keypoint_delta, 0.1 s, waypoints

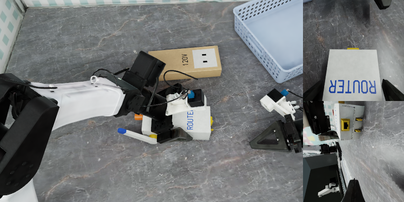R 187 657 228, -92 37 -11, 36 93 7, 0. L 28 670 299, 70 72 -4, -6 1 -100, 92. Camera 713, -8 88 47, 100 9 0

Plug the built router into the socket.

R500500501501499499501499499 L500506501500498494500500503
